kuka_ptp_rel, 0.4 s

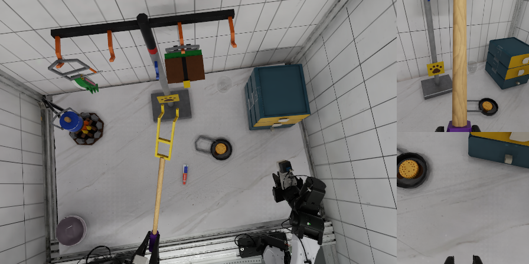R joints -26 60 52 -49 -23 -29, 268 -363 192, 63 12 -77, 18 -98 -1, 17. L joints -88 59 74 -38 -63 -23, 158 62 419, 90 -40 -18, -40 -92 3, 20. Camera 283 -74 1164, 19 -3 -98, -14 -99 0

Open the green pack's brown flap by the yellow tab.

R: GRIP(17.1)
L: PTP_REL {A1 -1.10, A2 14.28, A3 13.45, A4 -17.63, A5 1.92, A6 -16.03}
L: GRIP(9.1)
